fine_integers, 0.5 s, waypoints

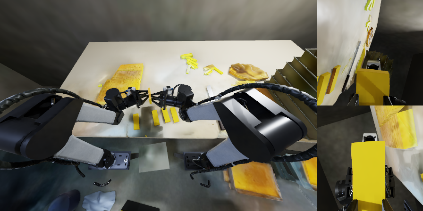R 314 30 145, 27 95 -12, -27 -4 -96, 28. L 346 55 135, 53 -84 -12, 28 4 96, 28. Camera 45 -15 571, 46 1 -89, 0 -100 -1
31450,3012,14518,-16316,4423,-233,2806,34630,5516,13520,15586,6770,2262,2775

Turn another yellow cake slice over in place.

31132,1124,14280,-16503,4188,133,5992,34544,5558,13385,15631,6799,2250,2030
